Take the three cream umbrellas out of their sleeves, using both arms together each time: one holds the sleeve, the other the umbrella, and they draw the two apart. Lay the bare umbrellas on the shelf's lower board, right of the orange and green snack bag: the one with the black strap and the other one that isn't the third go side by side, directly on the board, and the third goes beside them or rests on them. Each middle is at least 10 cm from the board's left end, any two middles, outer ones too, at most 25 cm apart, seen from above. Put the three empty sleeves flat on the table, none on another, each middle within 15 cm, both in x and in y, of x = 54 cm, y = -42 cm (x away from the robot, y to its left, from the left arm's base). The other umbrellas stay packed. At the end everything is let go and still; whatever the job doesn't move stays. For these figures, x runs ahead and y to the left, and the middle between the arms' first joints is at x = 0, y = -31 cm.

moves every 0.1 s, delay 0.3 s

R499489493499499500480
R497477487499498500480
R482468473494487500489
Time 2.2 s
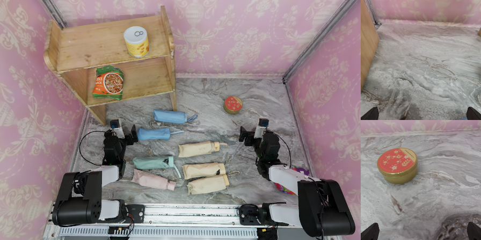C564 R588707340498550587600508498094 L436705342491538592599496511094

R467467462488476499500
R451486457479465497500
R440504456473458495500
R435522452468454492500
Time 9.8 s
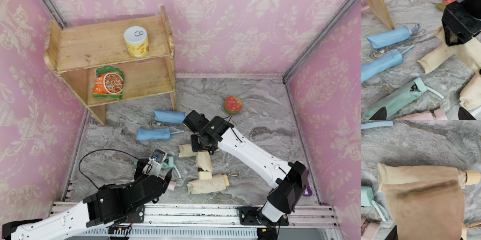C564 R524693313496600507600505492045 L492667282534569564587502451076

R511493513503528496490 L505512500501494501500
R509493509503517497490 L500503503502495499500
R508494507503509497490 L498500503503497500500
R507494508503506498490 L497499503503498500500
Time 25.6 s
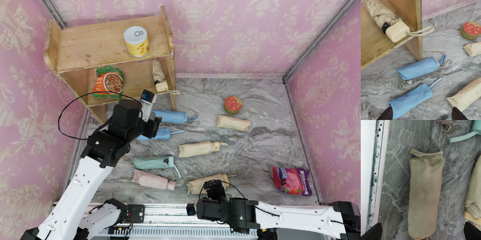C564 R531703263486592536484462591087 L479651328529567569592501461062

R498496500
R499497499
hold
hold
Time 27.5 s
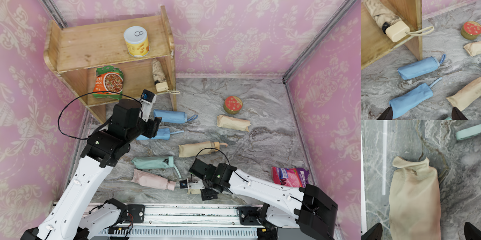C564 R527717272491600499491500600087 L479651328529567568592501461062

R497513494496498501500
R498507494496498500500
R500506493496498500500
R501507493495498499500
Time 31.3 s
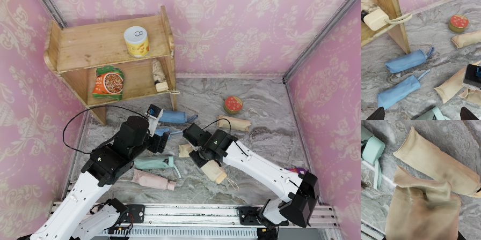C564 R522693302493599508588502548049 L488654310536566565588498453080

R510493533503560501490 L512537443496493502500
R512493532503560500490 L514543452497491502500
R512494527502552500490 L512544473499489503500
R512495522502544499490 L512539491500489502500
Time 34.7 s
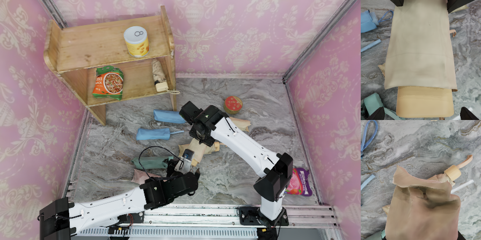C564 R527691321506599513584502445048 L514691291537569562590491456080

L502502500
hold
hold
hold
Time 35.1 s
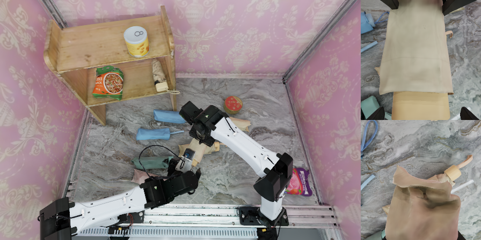C564 R527691321506599513584502445048 L515691291539569561589490455080

hold
L499500500500499500460
L499500500500499500460
L499500500500499500474
L500500500500499500485
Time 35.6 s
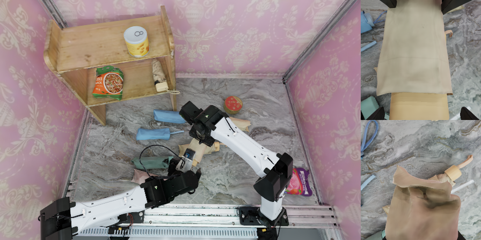C564 R527691321506599513584502445048 L515691291539569561589490455061

L500500500500499500485
L500500500500500500485
R503501507 L498499496
R507502514 L495500492
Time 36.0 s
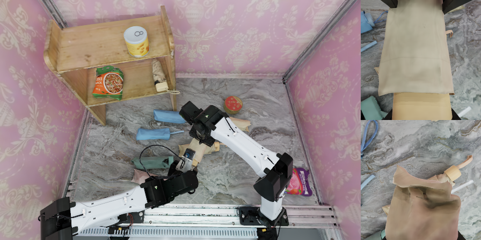C564 R527691321506599513584502445048 L515691292539569561589490455051

R514503528 L491500485
R520504540 L487499478
R524503549503499498490 L483497473499499500490
R525502552506499497490 L482496472
R524501553509498494490 L482495472498498500490
R525500554512497492490 L482494473498498500490
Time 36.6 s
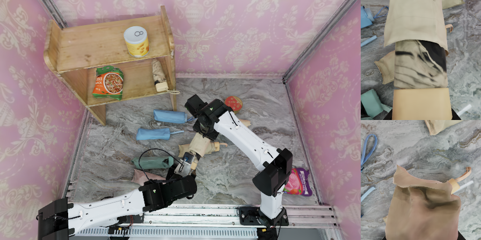C564 R534692331506599512582502443048 L512693286538570560588491454051

R524500554513496491490 L483492475
R525500552513497491490 L482492478499497499490
R522500544511497491490 L484491486500495499490
R518501538509498492490 L485491491501495499490
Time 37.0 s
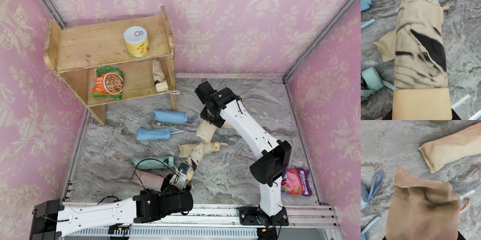C564 R542692347510597521582504443048 L508694275538574555587491452051

R512501527507498493490 L489491496502495499490
R508501520505498495490 L492488499503496498490
R500501521506494494490 L490478513505491497490
R493500527508491494490 L486468525506486497490
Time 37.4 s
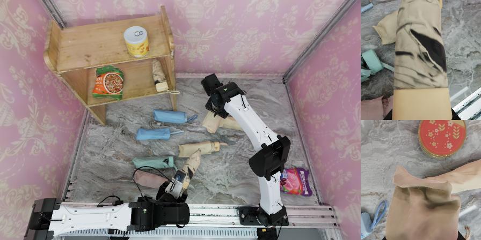C564 R548692358515595529583504444048 L504695269536577553588492453051

R483500543513485492490 L478450543508477498490
R475500554517480491490 L471435557510469499490
R470499562520477490490 L464429565510465501490
R466498564521475490490 L458433565510465506490
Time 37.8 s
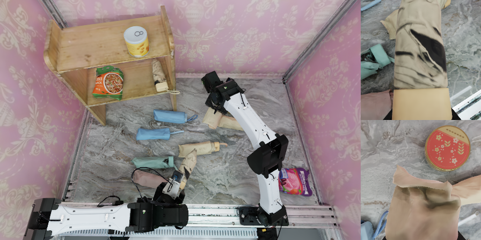C564 R547691364516592536587504450048 L500692273529578555592493461051

R463495566523473492490 L454438562508466509490
R461493566524473493490 L452440560507466511490
R465492557522476495490 L457448549506472509490
R469490550519480497490 L462456538505477509490
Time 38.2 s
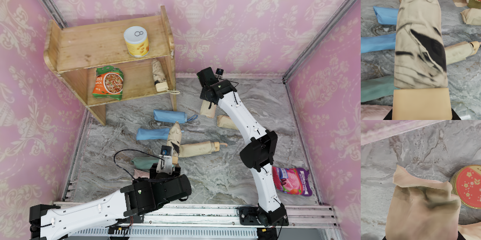C564 R540693382512584554596504472048 L492672294507574566600494496051

R478491533513486499490 L472471518504486508490
R484491520509491500490 L480481507504492506490
R491495510506495500490 L485487501504496505490
R494496508504497501490 L488488501505497503490
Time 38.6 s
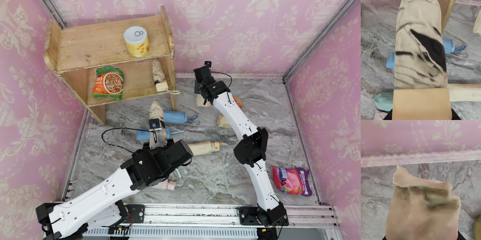C564 R531692396503573568600502493048 L484660309485573567598500522051

R495497507504498501490 L490487503505497503490
R495498505503499501490 L490487503506497502490
R496498505503499501490 L492487503505497501490
R497500503 L494489503504498500490
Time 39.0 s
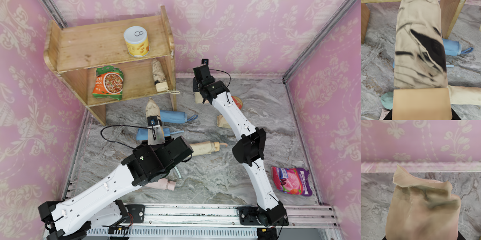C564 R530691397501572570600502496048 L483660309482573566597503523051

R498502502 L496491502503499500490
R499504500 L497495501
R500505499 L498498500
R500505499 L499498499
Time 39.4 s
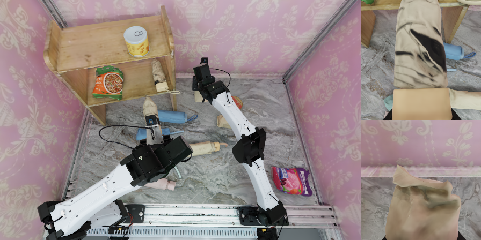C564 R529690399500569572600503497048 L481657309480570568597503525051

R500503498
R500501499
hold
hold
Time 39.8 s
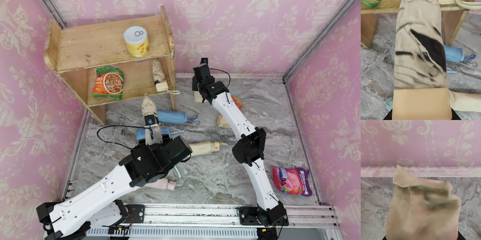C564 R529690399500569572600503497048 L480656309480570569597503525051

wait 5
R501512499497500500490 L498502512
R501523499496500500490 L495503525500501500490
R501544499493500500490 L491506548501503499490
R501562499490501500490 L494510563501507499490
R501562501491501502490 L497514574500510499490
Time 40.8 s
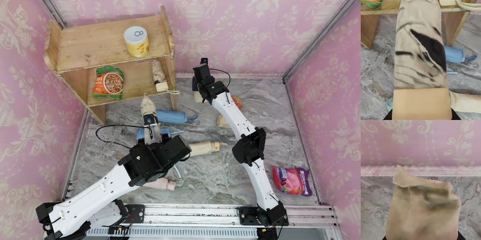C564 R529692399500570571600503498048 L478656312477569568596504528051

R501557502492502502490 L503517579500513499490
R502542503494502503490 L508518583500515499490
R501535503495502503490 L510513585502516497490
R502542501494501502490 L511505583505516495490
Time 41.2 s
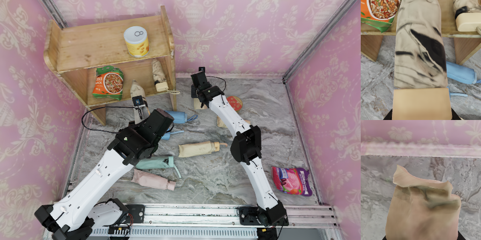C564 R529711397501578563600501498048 L468658332474569567595505531051

R503550498492501501490 L510501579507515494490
R503549497492501500490 L513504562507513495490
R503549495492502499490 L515508548506512495490
R503548494491502499524 L517513534505511495490
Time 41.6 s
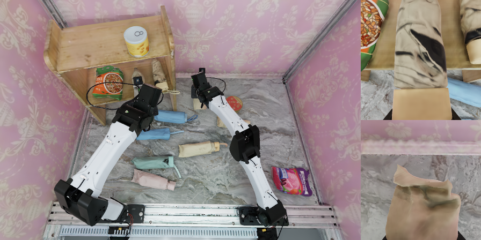C564 R529710399499577564600503498048 L464664355477571567596507525051

R504548493491502499524 L517515528505509495490
R504546493491501499518 L516510522505507495490
R504523495495501500500 L515508517505506495490
R502496501 L514508513503506495514
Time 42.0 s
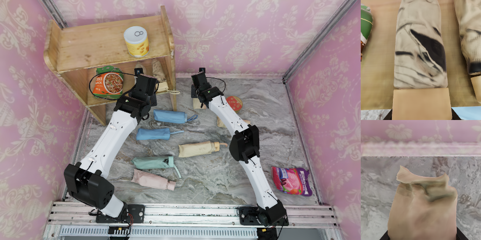C564 R528718399499579561600503497070 L464668364481570568598506521051

R502495501 L514508512503506496511
R502495501 L513508511502506496508
R502495500 L512512507500505496500
R502495500 L510515504498505497500
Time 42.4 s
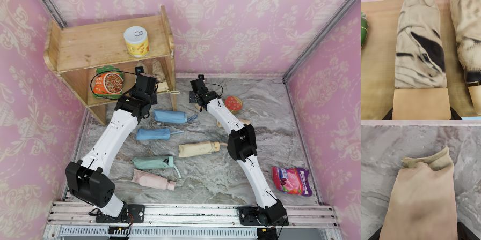C564 R529724397499582557600503497070 L465667366482568571598504520062

R502495500 L509515502497504498500
R502482494 L510504492497503499500
R502469487 L510493482497502499500
R500445475500497499500 L511473464
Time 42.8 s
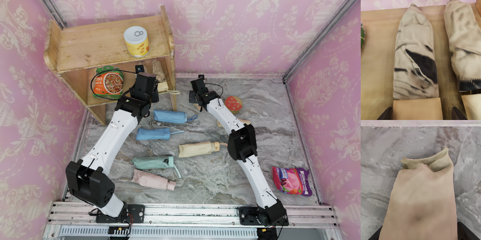C564 R529725397499582558600504496070 L466667368485566574598502518062

R496420468501495500500 L513456448
R489405459501484502517 L514440434
R482402451499474503517 L510431430502498499500
R476421437493460501509 L502445436502496500500
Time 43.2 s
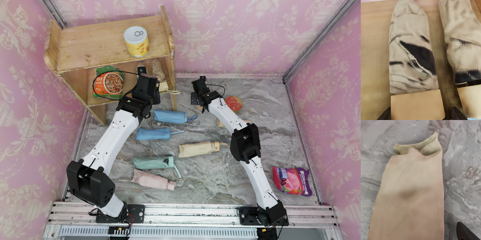C564 R533719390502585552600500496070 L470667363488570571599503514062

R473440430489451498500 L496466444500494501500
R473475423486445494500 L490487462498493503500
R474499418485442491500 L488496477497494503500
R474517415486441490500 L487497486498494503500
